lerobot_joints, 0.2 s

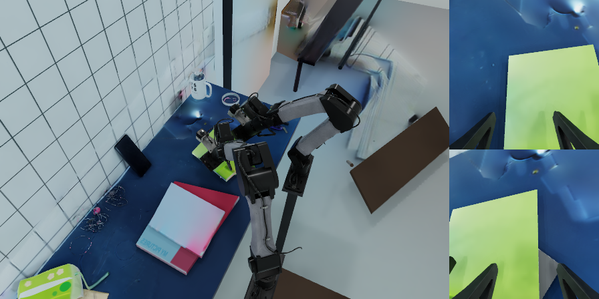R joints -10 63 25 -12 1 12, 281 -276 65, 62 -11 -78, -34 -93 -14, 74. L joints -52 114 72 -10 -11 -28, 336 -139 57, 53 -36 -77, -39 -91 16, 74. Camera -33 633 1050, 25 -62 -74, -93 -37 0
{"right_j1.pos": -10.2, "right_j2.pos": 63.1, "right_j3.pos": 25.1, "right_j4.pos": -12.2, "right_j5.pos": 0.9, "right_j6.pos": 12.5, "right_grip.pos": 80, "left_j1.pos": -51.6, "left_j2.pos": 113.6, "left_j3.pos": 72.4, "left_j4.pos": -9.8, "left_j5.pos": -10.7, "left_j6.pos": -28.4, "left_grip.pos": 80}

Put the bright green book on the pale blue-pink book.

{"right_j1.pos": -11.2, "right_j2.pos": 64.6, "right_j3.pos": 20.3, "right_j4.pos": -4.1, "right_j5.pos": 0.3, "right_j6.pos": 14.0, "right_grip.pos": 68, "left_j1.pos": -50.1, "left_j2.pos": 114.5, "left_j3.pos": 67.9, "left_j4.pos": -3.0, "left_j5.pos": -8.1, "left_j6.pos": -27.9, "left_grip.pos": 69}
